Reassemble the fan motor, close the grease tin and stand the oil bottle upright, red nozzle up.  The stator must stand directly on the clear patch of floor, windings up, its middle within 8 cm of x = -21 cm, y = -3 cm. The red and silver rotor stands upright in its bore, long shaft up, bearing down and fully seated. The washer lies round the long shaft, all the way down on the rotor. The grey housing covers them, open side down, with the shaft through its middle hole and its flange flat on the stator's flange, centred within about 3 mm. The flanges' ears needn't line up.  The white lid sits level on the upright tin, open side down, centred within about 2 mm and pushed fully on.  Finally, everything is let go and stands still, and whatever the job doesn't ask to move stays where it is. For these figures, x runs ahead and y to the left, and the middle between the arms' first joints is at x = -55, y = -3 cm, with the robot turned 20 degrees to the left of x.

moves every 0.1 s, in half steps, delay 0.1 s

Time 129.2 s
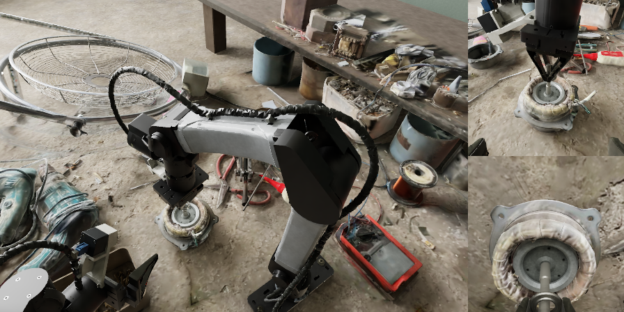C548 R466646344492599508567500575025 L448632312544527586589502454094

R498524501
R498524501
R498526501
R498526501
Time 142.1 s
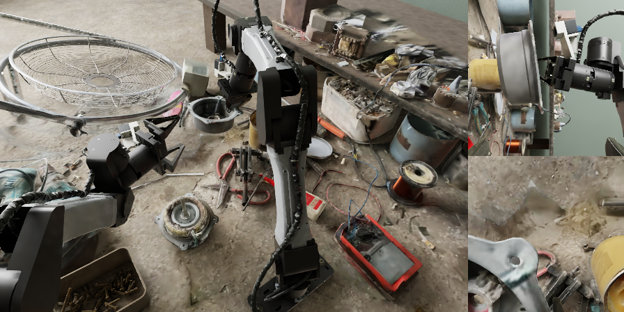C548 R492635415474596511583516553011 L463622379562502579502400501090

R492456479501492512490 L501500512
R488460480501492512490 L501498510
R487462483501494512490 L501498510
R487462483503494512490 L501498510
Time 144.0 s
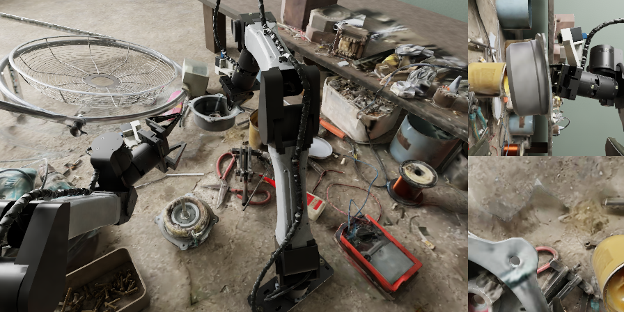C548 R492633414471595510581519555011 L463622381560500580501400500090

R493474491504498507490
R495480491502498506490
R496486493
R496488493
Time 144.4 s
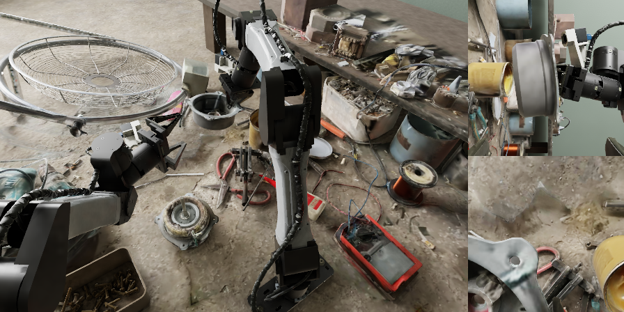C548 R492631413470595511581519555011 L463622381560500580501400500090

R496488493
R496488493 L516504518501500498500
R496488493 L530506531503500495500
R496488493 L530508533503500495500
R496486493 L527504530503500495493
R496488493 L518494528503498495493
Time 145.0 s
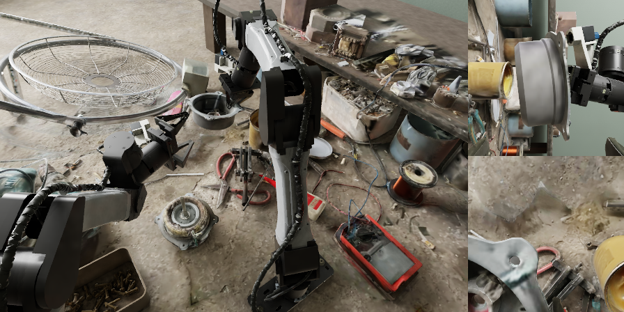C548 R492631413470595511581520555011 L468625385561500579499400500088

R498488494 L515488529505498496500
R499490496 L513490523
R499492498 L511494518501498498493
R499492498 L509496516501498498493
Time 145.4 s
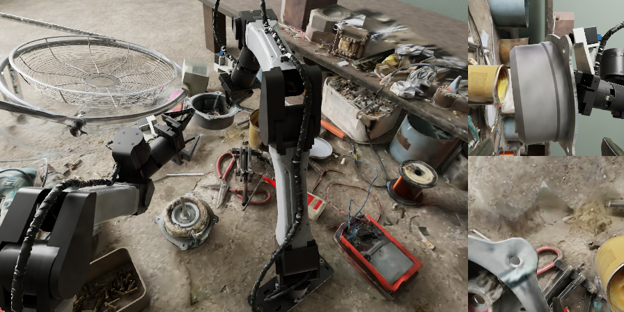C548 R492630413469594510581520556011 L471624389561497579497400498082

R499492498 L509498516
R499492498 L509498516
R499492498 L509498516
R499492498 L506498513
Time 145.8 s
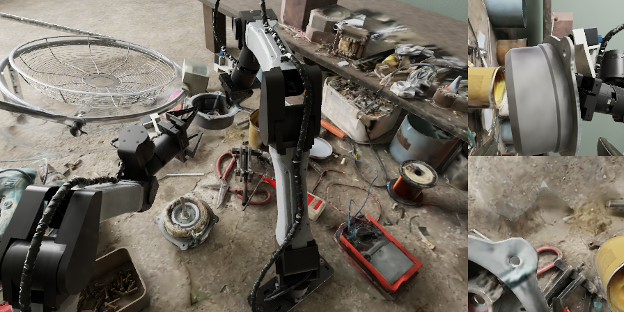C548 R492630413469594510581520556011 L473624391561496579497400497077

R499492498 L500500508
R499492498 L499506504
R500494500 L499508502
L499508502
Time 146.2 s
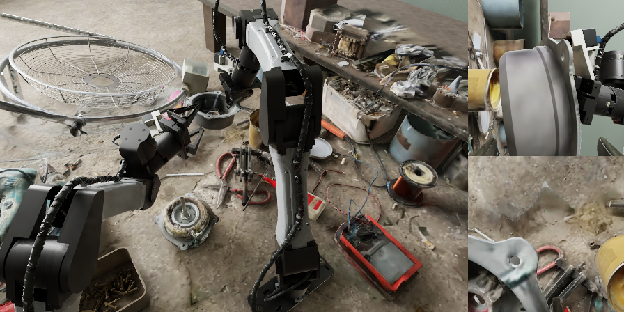C548 R491630412468594511580521556011 L473622392560494579496400496077

L499508502
L499508502
L499508502
L499506502
L499506502
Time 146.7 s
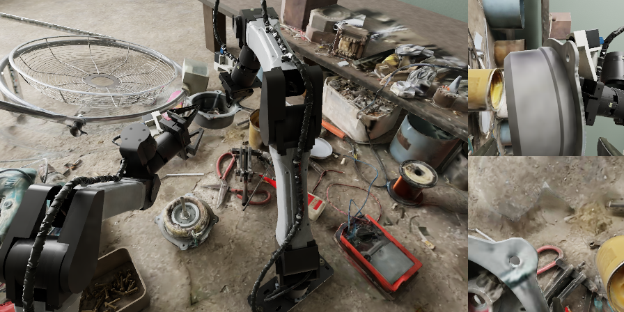C548 R492629412468594511580521556011 L473623392560495580496400497077

L499504502
hold
hold
hold
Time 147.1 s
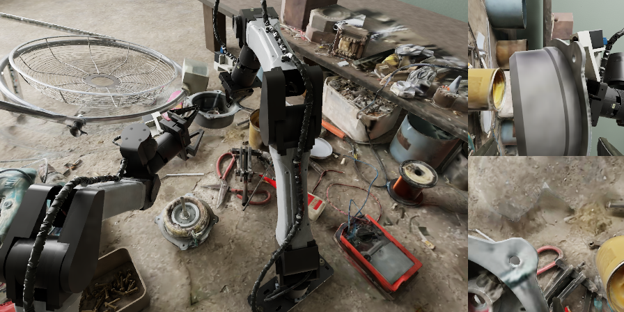C548 R492629413468594511580521556011 L473624392560496580496400498077

hold
L498498501500500500460
L500500500500500500460
L500500500500500500460
L498502501498500501460
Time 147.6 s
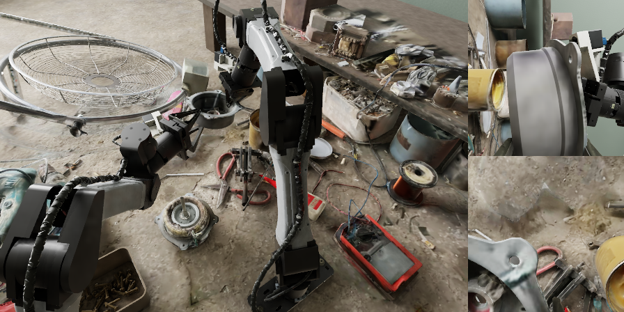C548 R492629413468594511580520556011 L473623392560496580496400497052

L498502501498500501460
L498502501498500501460
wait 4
R499502498500500500534
R499502498500500500534
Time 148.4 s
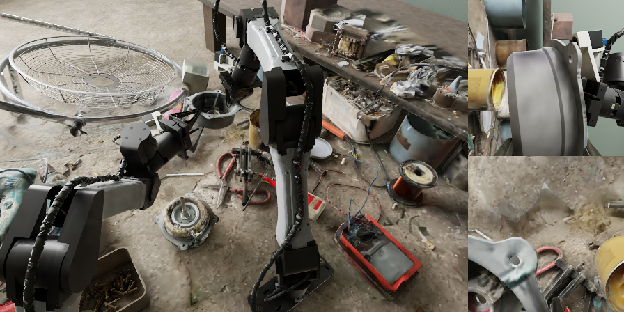C548 R492629413468594511580521556015 L473623392560496580497400498052

R499502498500500500524
R504504499 L501480498508500500490
R506504500 L501466498514500498490
R506504500 L499466498514500498490
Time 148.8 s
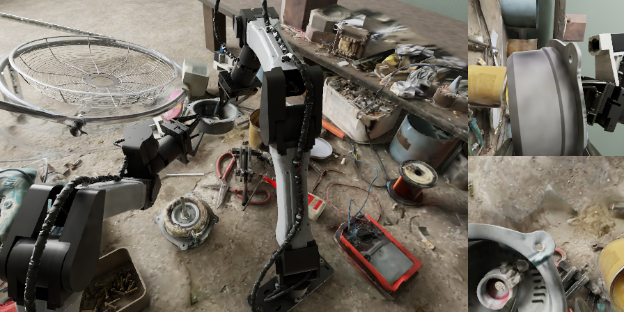C548 R491629412466593511580523556043 L473628392560502580497400505052

R516476498509502502500 L499466498514500498490
R528448496518504505500 L499466498514500498490
R534432495524506510500 L499466498514500498490
R541430484527500507500 L499466498514500498490
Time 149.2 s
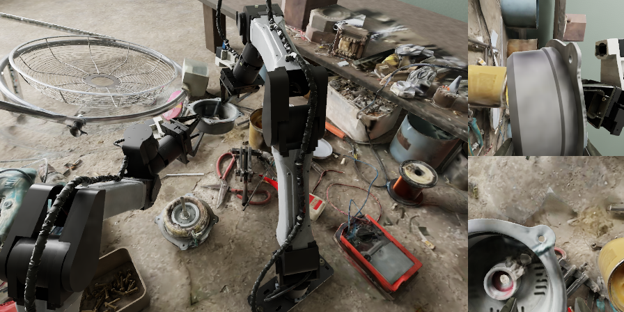C548 R492624412463592515580523556043 L473628392560502580497400505052

R541440476528492502500 L499468498514500498490
R538458474522488498500 L501468498514500498490
R543466469523482491500 L499468498512500499490
R548468463524476489500 L499470498512500499490
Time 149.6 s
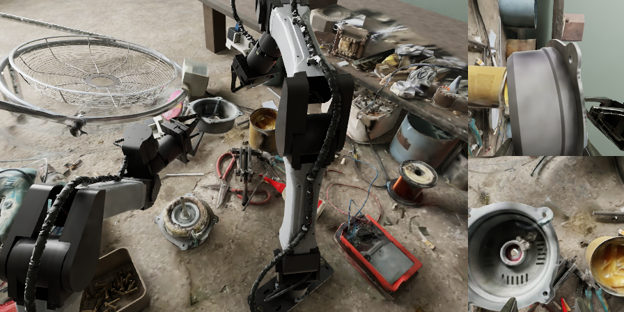C548 R499611407459587527578518560043 L473627392560501580497400504052

R543478463519476486500 L499470498512500499490
R544476458521474486500 L499472498533498528490
R545476452520472484500 L499472498556498557490
R543484454515476485500 L499470498563496567490
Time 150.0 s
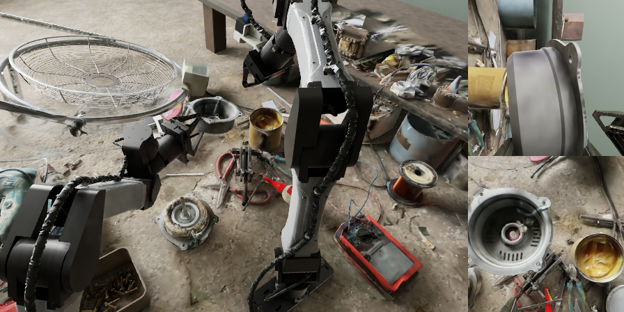C548 R506603401459584535571506570043 L473627392560501580502400500052

R529496471507482488500 L499472498577496586490
R513512486500488492500 L499472498590496603490
R503524497496492493500 L499470498601494619490
R504524501495496495500 L501472498607494627490
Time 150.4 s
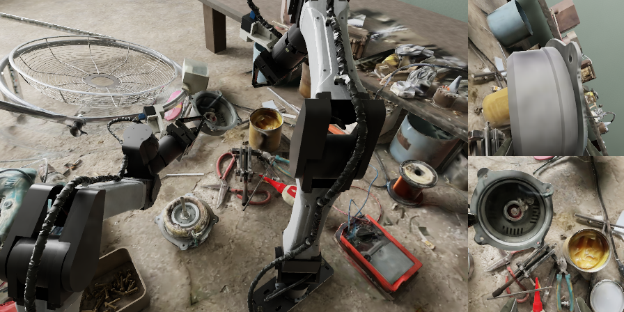C548 R510598396459583538565498576043 L473627392560501580541414471052

R505524503495498495500 L501470498610494631490
R505524503495500495500 L499472498611494633490
R505524503495502495500 L499472498611494633490
R505524503493502496500 L499470498611494635490
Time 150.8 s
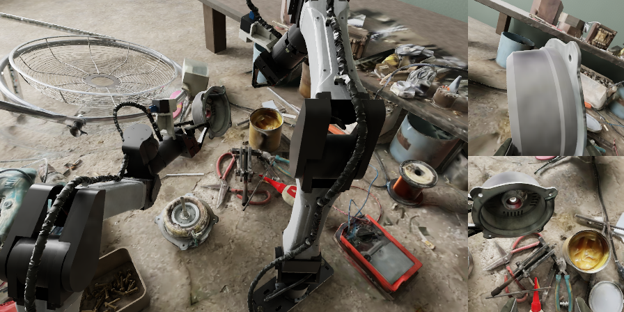C548 R510598396459583538564497577043 L473627393560501580577472443052

R505524503493502496500 L499470498611494635490
R505522503495502495500 L499472498611494635490
R505522503495502495500 L499472498611494635490
R505522503495502495500 L501470498611494633490
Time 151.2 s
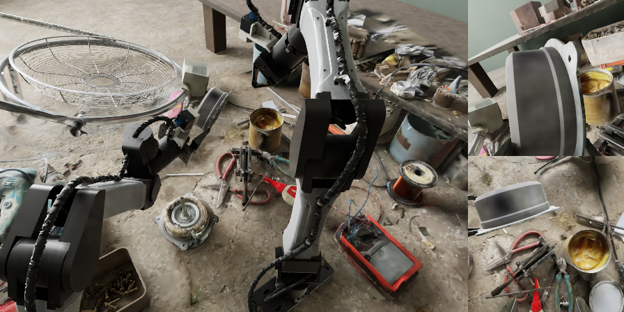C548 R510598396459583537564497577043 L473627392560501580570548447052

R505522503495502495500 L501472498611494633490
R505522503495502495500 L501470498611494633490
R492524479495498495500 L496460470580488598490
R477524457496494495500 L492450442547484563490
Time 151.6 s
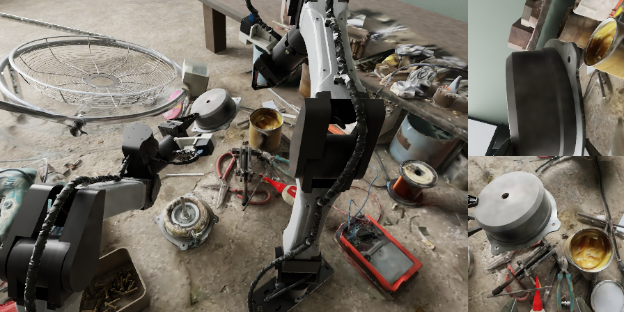C548 R510600396459584536564499577043 L473627392560501580523596482052

R465518437498490494500 L487438418523478535490
R470502454503490495500 L494414435520484519490
R471498456505492495500 L492400436518484512490
R470508454502492493500 L487416431510480507490
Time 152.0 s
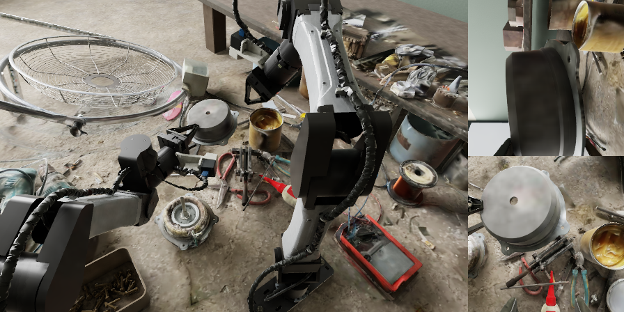C548 R505603386458585532560500580043 L472625382553506584503600491052

R462520438498490494500 L482442414500476506490
R473510456501494496500 L488456435499480504490
R475506457501496496500 L488458435499480502490
R470510454501494496500 L484468428497478503490
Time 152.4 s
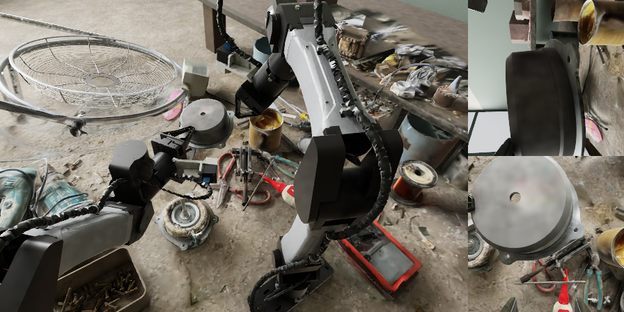C548 R499604377458586528554499584043 L471619372545509589500600490052

R462516440498492494500 L478476409491474505490
R473510456501496496500 L484470430497480503490
R474508460501496496500 L483470432499478502490
R471512456500496494500 L480480429494476502490
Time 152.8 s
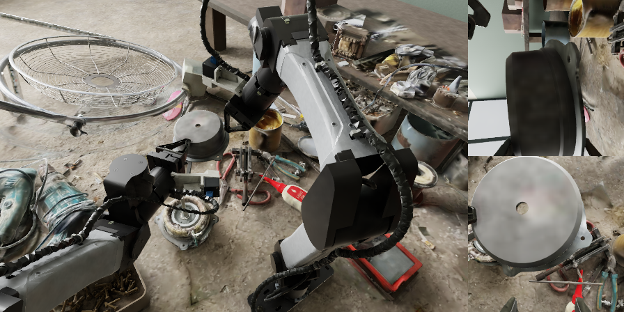C548 R494606367457587525549499587043 L470617360536515592498599485052

R463518442498494494500 L477496411488472503490
R474512460 L482490430492480500490
R476510461501500496500 L478488431494478500490
R471512458501498496500 L475496426491474498490
